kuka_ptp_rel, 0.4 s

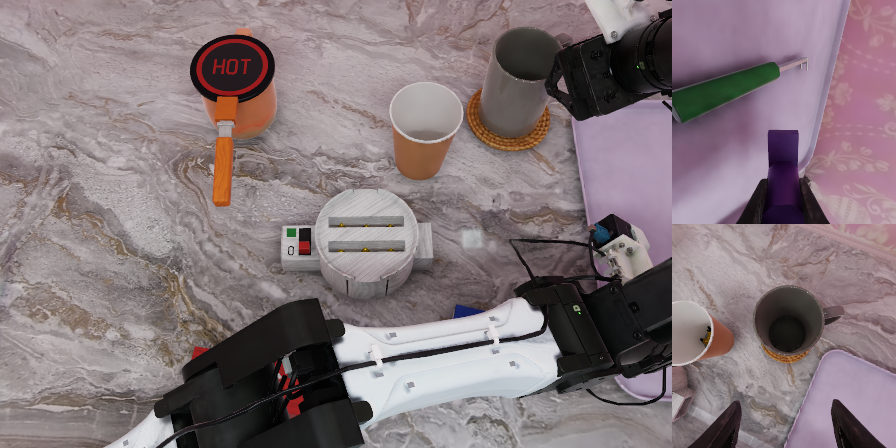R joints 7 98 83 -42 -10 -17, 432 -230 181, 51 22 -83, 42 -91 1, 64. L joints -71 148 121 -9 1 -89, 212 -343 66, 25 -77 -59, 17 -57 81, 21. Camera -5 1 723, 45 2 -89, 1 -100 -2

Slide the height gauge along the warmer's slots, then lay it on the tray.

R: GRIP(63.7)
L: PTP_REL {A1 -0.04, A2 -0.16, A3 -0.29, A4 0.06, A5 -0.04, A6 -0.03}
L: GRIP(0.0)
